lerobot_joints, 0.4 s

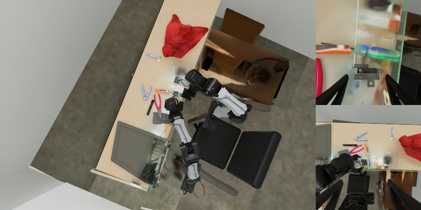R joints -12 77 97 -84 -6 -12, 278 -269 305, 45 2 -89, 3 -100 -1, 95. L joints -52 129 88 -17 14 20, 299 -220 21, 14 -56 -82, -97 -24 0, 82. Camera 328 23 1463, 5 -12 -99, -93 -36 0
{"right_j1.pos": -11.9, "right_j2.pos": 77.3, "right_j3.pos": 97.2, "right_j4.pos": -83.8, "right_j5.pos": -6.5, "right_j6.pos": -12.1, "right_grip.pos": 100, "left_j1.pos": -52.3, "left_j2.pos": 128.5, "left_j3.pos": 88.2, "left_j4.pos": -16.9, "left_j5.pos": 13.9, "left_j6.pos": 19.7, "left_grip.pos": 86}

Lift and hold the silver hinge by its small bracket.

{"right_j1.pos": -11.9, "right_j2.pos": 77.3, "right_j3.pos": 97.2, "right_j4.pos": -83.8, "right_j5.pos": -6.5, "right_j6.pos": -12.1, "right_grip.pos": 100, "left_j1.pos": -52.3, "left_j2.pos": 128.6, "left_j3.pos": 87.4, "left_j4.pos": -16.3, "left_j5.pos": 13.8, "left_j6.pos": 19.6, "left_grip.pos": 86}
